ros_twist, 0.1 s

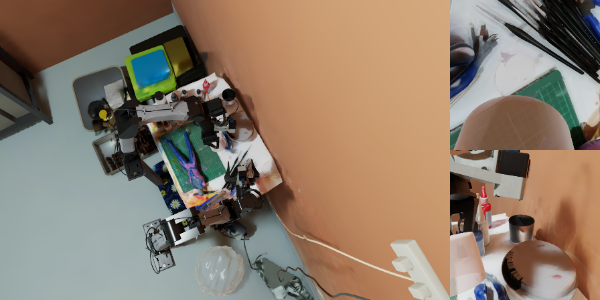R 439 -37 180, 28 96 -4, 96 -28 5, 92. L 386 101 134, 18 -46 -87, -32 -86 39, 64. Camera 272 -289 1450, 10 25 -96, 93 -36 0

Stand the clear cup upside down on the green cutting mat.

right_twist: {linear: {x: -0.002, y: 0.009, z: 0.026}, angular: {x: 0.07, y: 0.22, z: 0.01}}
right_gripper: {position: 0.092}
left_twist: {linear: {x: -0.047, y: 0.054, z: -0.030}, angular: {x: 0.35, y: 0.06, z: 0.02}}
left_gripper: {position: 0.062}
